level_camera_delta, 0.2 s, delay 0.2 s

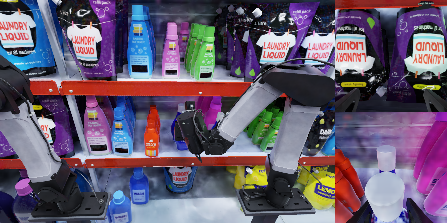R 72 391 592, -11 21 97, 99 2 11, 51. L -562 294 418, -1 56 83, -100 0 -1, 92. Camera 519, 1 49 87, 100 -1 0

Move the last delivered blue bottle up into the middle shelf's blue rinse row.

R500502509492500502459 L500500500
